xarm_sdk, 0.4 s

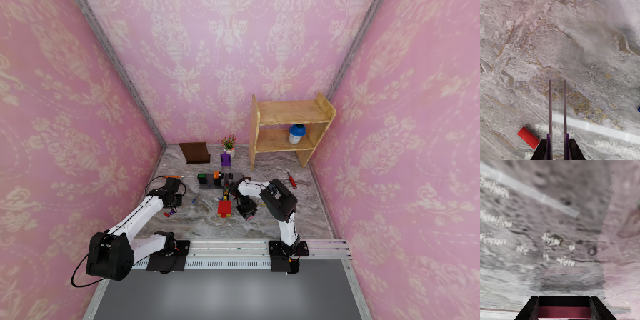R 160 -112 20, -33 -21 -92, 49 -87 2, 43. L 218 327 78, 27 26 -93, 19 -96 -21, 18. Camera -111 -54 898, 62 0 -79, 0 -100 0
right.set_servo_cartesian([160.4, -112.1, 20.3, 178.6, 23.0, 29.1])
right.set_gripper_position(396)
left.set_servo_cartesian([218.2, 327.0, 78.4, -167.0, -18.3, 7.3])
left.set_gripper_position(170)

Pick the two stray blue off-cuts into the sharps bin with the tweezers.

right.set_servo_cartesian([152.1, -112.1, 17.1, 180.2, 24.5, 29.8])
right.set_gripper_position(346)
left.set_servo_cartesian([219.2, 284.4, 92.8, -175.3, -14.8, -12.8])
left.set_gripper_position(155)
